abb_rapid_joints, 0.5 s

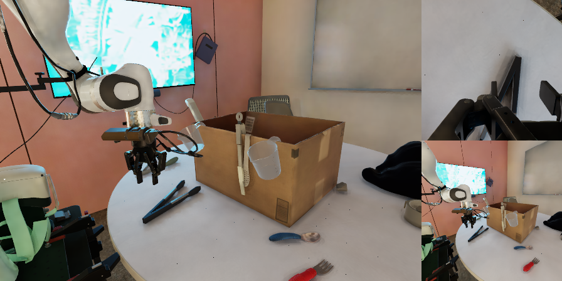R joints 17 0 -2 -150 -9 144 -15, 396 95 143, -8 -12 -99, -62 79 -5, 54. Camera 233 -560 460, 50 81 -29, 84 -54 -5
MoveAbsJ [17.5,-0.3,-1.8,-149.9,-9.3,144.3,-15.3], vmax, fine, tool0;
g_MoveTo 54.1;

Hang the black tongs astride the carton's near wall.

MoveAbsJ [16.9,1.1,-2.4,-158.1,-2.5,160.3,-12.6], vmax, fine, tool0;
g_MoveTo 54.2;
